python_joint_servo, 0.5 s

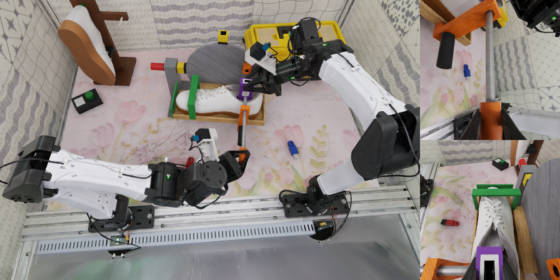R joints 12 83 76 -52 -52 -54, 297 -106 257, 14 84 -52, 99 -17 0, 24. L joints -93 73 44 3 -40 -83, 87 -68 221, 59 -73 -33, -11 -48 87, 21. Camera -192 26 833, 48 -2 -88, -7 -100 -2
right.servo_j([0.213, 1.449, 1.325, -0.911, -0.912, -0.937])
right.gripper.move(0.024)
left.servo_j([-1.629, 1.274, 0.773, 0.060, -0.701, -1.448])
left.gripper.move(0.021)

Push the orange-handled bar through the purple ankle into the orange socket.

right.servo_j([0.213, 1.450, 1.325, -0.911, -0.913, -0.937])
right.gripper.move(0.000)
left.servo_j([-1.619, 1.265, 0.783, 0.043, -0.682, -1.467])
left.gripper.move(0.000)
